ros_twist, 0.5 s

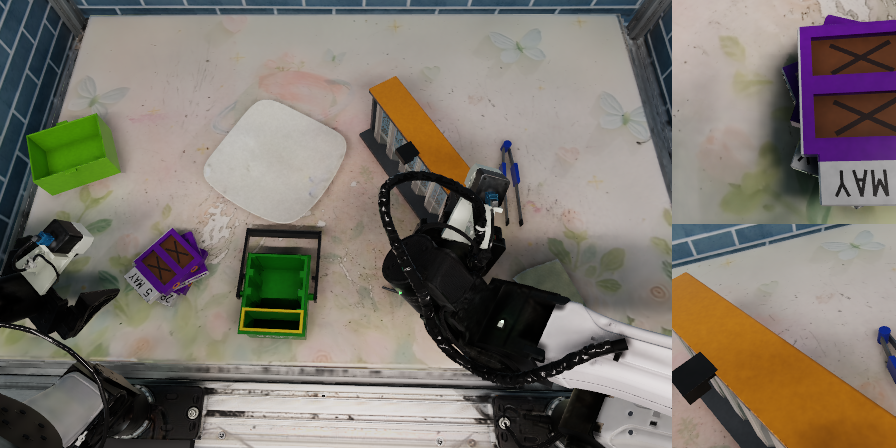R 270 -138 163, 93 -13 -35, -19 -97 -14, 0. L 183 375 89, 52 -39 -76, -67 -74 -9, 86. Camera 14 -2 709, 38 3 -93, 3 -100 -3

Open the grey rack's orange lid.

right_twist: {linear: {x: -0.018, y: 0.038, z: -0.083}, angular: {x: 0.03, y: -0.11, z: 0.02}}
right_gripper: {position: 0.000}
left_twist: {linear: {x: -0.001, y: -0.001, z: 0.000}, angular: {x: 0.00, y: 0.00, z: 0.01}}
left_gripper: {position: 0.086}
